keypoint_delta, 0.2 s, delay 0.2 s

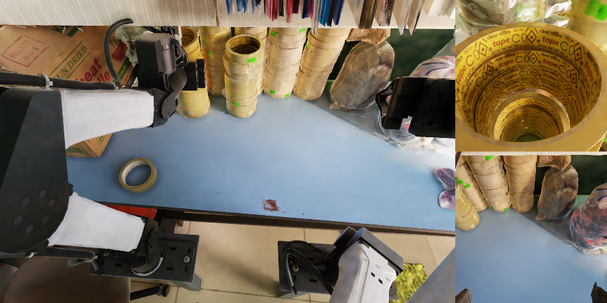R 261 248 253, 6 56 83, 100 1 -8, 92. L -130 368 520, 7 34 94, 100 0 -7, 87. Camera 552, -4 83 56, 100 4 0

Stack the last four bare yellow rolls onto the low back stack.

R500500500 L501503502488513498512512496
